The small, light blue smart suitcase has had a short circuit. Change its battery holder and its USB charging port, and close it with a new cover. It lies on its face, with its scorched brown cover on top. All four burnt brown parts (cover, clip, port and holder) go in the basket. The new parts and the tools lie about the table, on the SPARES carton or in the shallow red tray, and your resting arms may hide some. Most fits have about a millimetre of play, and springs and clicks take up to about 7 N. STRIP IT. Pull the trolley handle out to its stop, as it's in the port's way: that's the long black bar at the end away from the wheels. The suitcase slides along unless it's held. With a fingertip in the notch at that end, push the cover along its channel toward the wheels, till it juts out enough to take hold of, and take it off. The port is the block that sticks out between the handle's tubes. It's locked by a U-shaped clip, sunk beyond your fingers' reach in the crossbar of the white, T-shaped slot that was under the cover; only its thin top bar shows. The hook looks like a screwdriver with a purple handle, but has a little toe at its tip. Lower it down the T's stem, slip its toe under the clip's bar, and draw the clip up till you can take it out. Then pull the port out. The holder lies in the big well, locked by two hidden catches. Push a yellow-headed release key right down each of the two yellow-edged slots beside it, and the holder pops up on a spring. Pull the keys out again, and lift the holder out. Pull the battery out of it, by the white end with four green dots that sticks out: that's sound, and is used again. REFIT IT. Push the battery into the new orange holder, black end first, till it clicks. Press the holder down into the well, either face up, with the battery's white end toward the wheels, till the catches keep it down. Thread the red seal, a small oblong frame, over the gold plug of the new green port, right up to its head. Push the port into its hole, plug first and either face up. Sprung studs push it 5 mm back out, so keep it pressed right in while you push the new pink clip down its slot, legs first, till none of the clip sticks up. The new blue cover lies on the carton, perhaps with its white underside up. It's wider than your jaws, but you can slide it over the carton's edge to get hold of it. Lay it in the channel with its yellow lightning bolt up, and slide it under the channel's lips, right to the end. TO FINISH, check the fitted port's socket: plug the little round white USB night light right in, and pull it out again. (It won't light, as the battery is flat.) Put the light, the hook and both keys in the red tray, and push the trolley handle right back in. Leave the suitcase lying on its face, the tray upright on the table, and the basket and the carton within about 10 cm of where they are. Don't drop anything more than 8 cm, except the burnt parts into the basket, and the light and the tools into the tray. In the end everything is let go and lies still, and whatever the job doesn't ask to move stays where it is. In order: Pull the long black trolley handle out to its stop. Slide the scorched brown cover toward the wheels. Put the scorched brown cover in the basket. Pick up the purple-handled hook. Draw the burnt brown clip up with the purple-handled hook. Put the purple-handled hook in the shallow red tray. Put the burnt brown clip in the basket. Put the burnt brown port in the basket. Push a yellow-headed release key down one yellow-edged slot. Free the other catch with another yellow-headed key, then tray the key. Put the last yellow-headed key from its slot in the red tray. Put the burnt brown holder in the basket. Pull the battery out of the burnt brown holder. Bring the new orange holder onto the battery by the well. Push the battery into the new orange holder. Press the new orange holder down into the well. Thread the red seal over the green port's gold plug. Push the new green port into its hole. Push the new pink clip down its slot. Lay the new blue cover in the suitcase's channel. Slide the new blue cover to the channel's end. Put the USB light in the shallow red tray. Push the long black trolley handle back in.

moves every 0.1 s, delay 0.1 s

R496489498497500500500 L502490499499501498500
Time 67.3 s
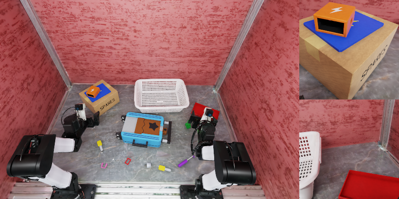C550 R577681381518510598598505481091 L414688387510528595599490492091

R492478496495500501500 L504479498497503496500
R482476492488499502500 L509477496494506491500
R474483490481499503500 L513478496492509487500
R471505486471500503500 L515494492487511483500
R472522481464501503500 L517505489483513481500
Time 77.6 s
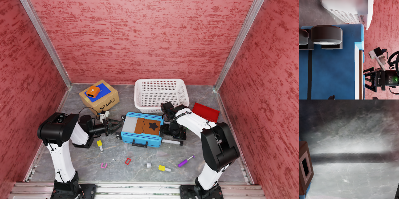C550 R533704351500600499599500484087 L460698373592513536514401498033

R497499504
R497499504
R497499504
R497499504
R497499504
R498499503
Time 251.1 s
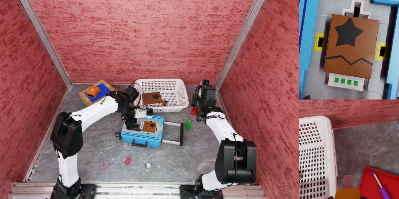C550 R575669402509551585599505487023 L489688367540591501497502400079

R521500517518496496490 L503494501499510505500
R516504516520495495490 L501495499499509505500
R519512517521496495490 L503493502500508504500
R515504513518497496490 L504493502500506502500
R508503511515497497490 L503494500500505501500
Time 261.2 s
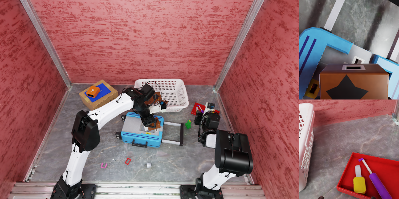C550 R580689388506533594598515489041 L507686367545589496530480407057

R485489477501500508500 L499476506499486493490
R485492474500501509500 L500475507499485493490
R482490466500501510500 L500475507498483492490
R486492475500501508500 L499476506499486493490
R488492476499501508500 L500475506499486492490
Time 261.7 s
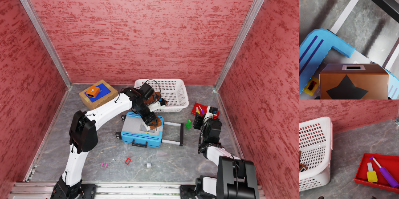C550 R573678377502524597597525492041 L508683367549587498543474414057

R488496473497502509500 L500474507499485492490
R485494466497502509500 L500474507499483492490
R489497474497502507500 L500475508500486493490
R490501475496503508500 L500475508500485492490
R490505473494504509500 L501474508500485492490
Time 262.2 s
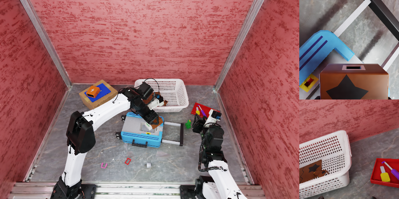C550 R569669367500518598594534494041 L509681368552585501555467423057

R486501467495503510500 L501474508499483492490
R492500475496504507500 L501474508501486493490
R492504476494505508500 L501474508501486492490
R489505476493505509500 L501474507500485492490
R483495471496505510500 L501473507500483492490
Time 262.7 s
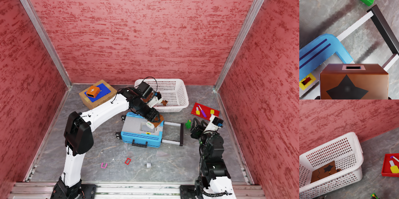C550 R561665356497516599590544495041 L510678369556583505565460435057

R492491478499506508500 L501474507501486493490
R492489481500509509500 L501474508502485493490
R490494483499511509500 L501474509502484493490
R479488479501509511500 L501473510501482493490
R494486486502512509500 L500474509502486494490
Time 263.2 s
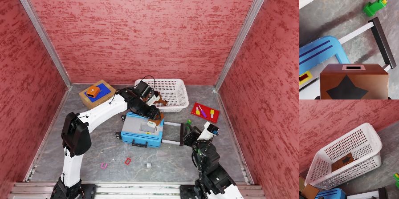C550 R547661346489513599583556502041 L511676370558581509573454449057

R498488494503516509500 L501473508502485493490
R492493500504517510500 L501472508502484493490
R474493499505512511500 L502471509502482492490
R470495504507511513500 L502470509502481492490
R473496510508513515500 L502471509502481492490
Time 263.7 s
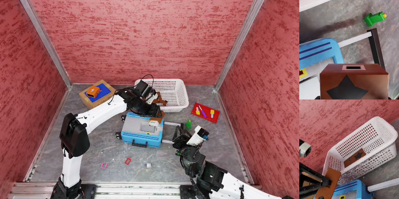C550 R536660344494510599578562498041 L512673371559579514578448465057

R471498513509512516500 L501471510501481492490
R479495509508509514500 L501473509503485493490
R478493507508506515500 L500473510503485493490
R481491507508505515500 L500473509503485494490
R477496507506504512500 L500473509504486494490
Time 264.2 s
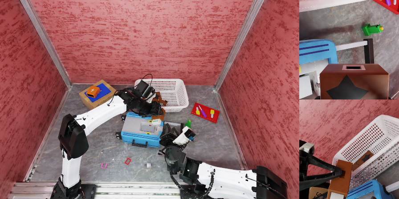C550 R526663349503504600570571495041 L513671372559578519581444481057

R477496506505503510500 L500472509504487494490
R482491504505503510500 L500471509506489494490
R485489504505503510500 L499470509506490494490
R487493504504502507500 L499469509507491494490
R487496503503502505500 L499469509507492494490
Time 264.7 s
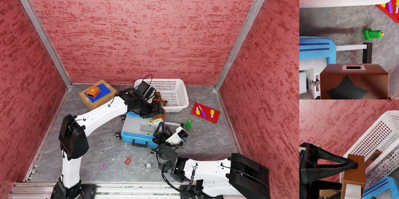C550 R519664351505500600565576497041 L513671372558579522581442492057

R487497502502502504500 L500469509508493494490
R487497502502502503500 L500469509508494494490
R488499502 L500469509508494494490
R489500502 L500469509508494494490
R491500501 L500469509509494494490
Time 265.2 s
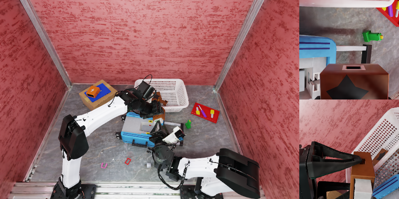C550 R516664353506498600561579498041 L513671372557579523581442496057

R493499500 L500469509509495494490
R494500500 L500472507508497494490
R495501499 L500482505505498496490
R495502499 L500496504
R495502499 L499506502
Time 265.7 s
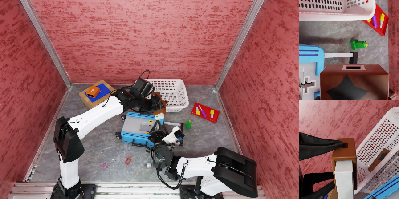C550 R515663353506498600560580498041 L514661374562572532577437494057

R496502500 L499508501
R498501500 L500508501
L500508500
L500508500
L500508500
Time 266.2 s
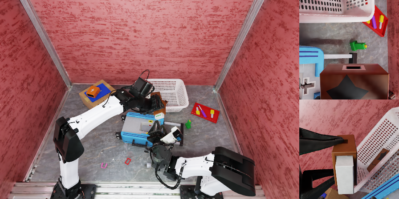C550 R514663353507498600561579498041 L514661374561572532577437494057

L500507500
L500507500
L501507499
L501507499
L500505499
L500503500
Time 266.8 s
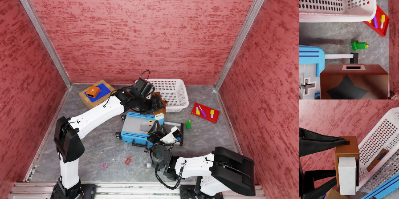C550 R514664353507498600562579498041 L514663374561573531578438495057

hold
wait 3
R501500508500499500500
R501500514499498499500
R501501514
R500501514
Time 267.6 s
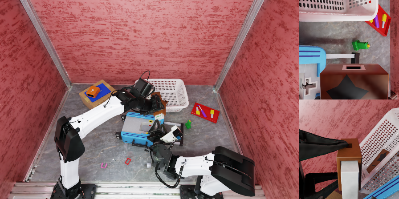C550 R515663355507498600562578497041 L514663374561573531578438495057

R499502513500497500500
R499501514
R499501513
R498498511500497501500
R498497511500498502500
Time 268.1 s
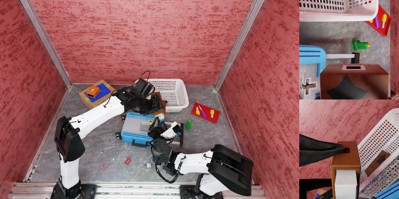C550 R515664359506499600563577497041 L514663374561573531578438495057

R499498511
R499500509
R500502506
R500502504
R500501503
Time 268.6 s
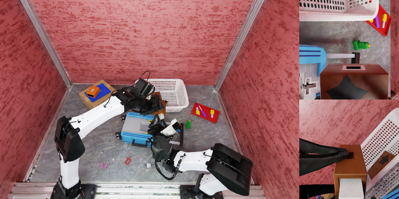C550 R514663362505499600563578498041 L514663374560574531578438495057

R500501503
R501501503
R501501502
hold
hold
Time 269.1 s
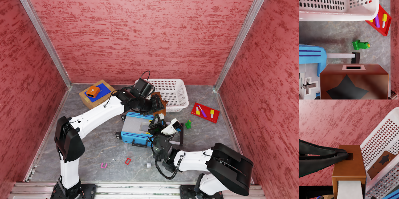C550 R514664362505499600562578498041 L514663374560573531578438495057

R500500500500499500468
R500500500500500500468
R501500500500500500483
R500499499501500500490
R500499499501500500490
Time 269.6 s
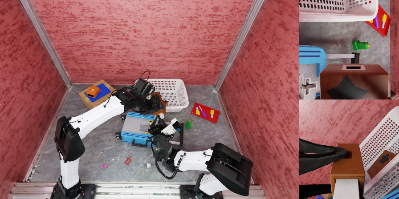C550 R514664362504499600562578498020 L514663374560573531578438495057

R500499499501500500490
hold
hold
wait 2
L498498508503498500507
L497496517505497500500
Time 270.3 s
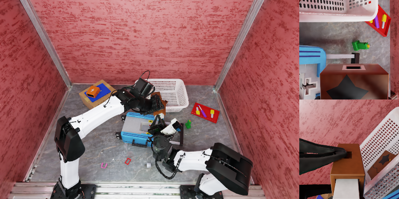C550 R514664362505499600563578498020 L514663374560573531578438495057

L497493524506495499500
L496492530508494499500
L495493533507494499500
R499502499 L495494536507495499500
R498502499 L495495538506495499500
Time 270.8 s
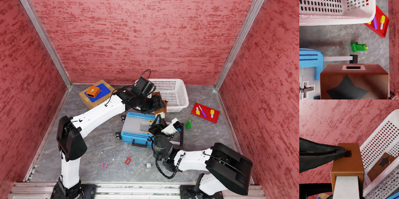C550 R515663363506498600562578498020 L515662378561572533578437494057

R498502499 L495497533504496500500
L498498525502498500500
L499500519
R501502500 L500502514499501501500
R500502500 L499503511498502501500
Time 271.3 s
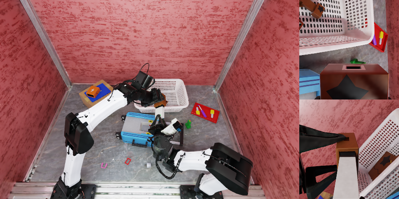C550 R515663363505498600562579499020 L515661389560571538578437494057

L499505509496503502500
L498509506495503502500
L498512505494503503500
L498514504493503503500
L497512502494502503500
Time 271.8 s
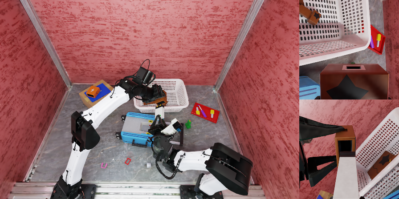C550 R515664363505499600562578498020 L516660393562571535577437492057

L496511499495501503500
L494510496496501503500
L496508497497500502500
L497507498
L497506499
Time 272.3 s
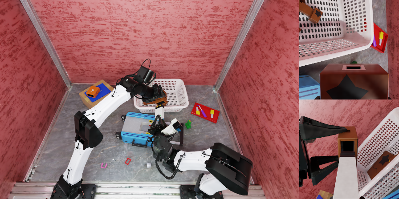C550 R515664363505499600562578498020 L516661393561572533578438493057

L497506499
L497506499
L498505500
L498504500
L499504500
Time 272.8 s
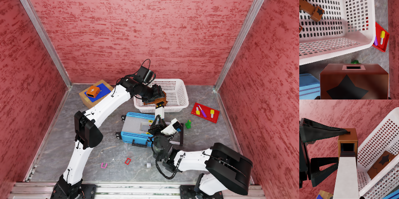C550 R515664363505499600562578498020 L515662393560573532578438494057

L500503500
hold
hold
L499496505503499497490
L497490511507499494490
L496481517512498491490
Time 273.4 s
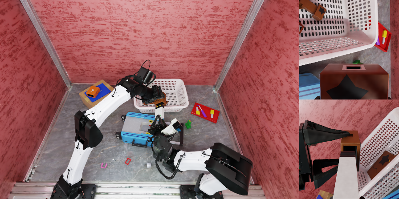C550 R515664363505499600562578498020 L515668393559575530579439496057

L496458522519497486490
L498435526526496481490
L500423529531496479490
L503431523526497482490
L501436530523495486490
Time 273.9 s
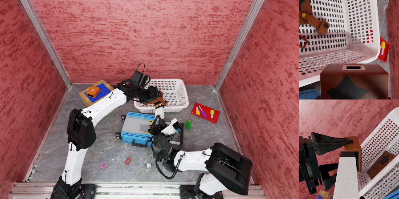C550 R515664363505499600562578498020 L512664401565562543572432490057

L498442536520494489490
L495444540518493491490
L495459547518491493490
L496483549515491496490
L497504548512491498490
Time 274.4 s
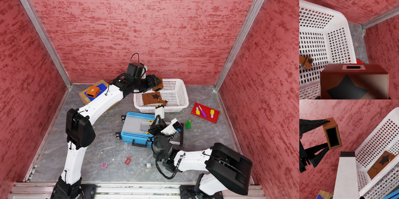C550 R515664363505499600562578498020 L510652414567548557567428483057

L499504536509493499490
L500505530510493498490
L501501527513492496490
L502505529515491495490
L502506524512493496490
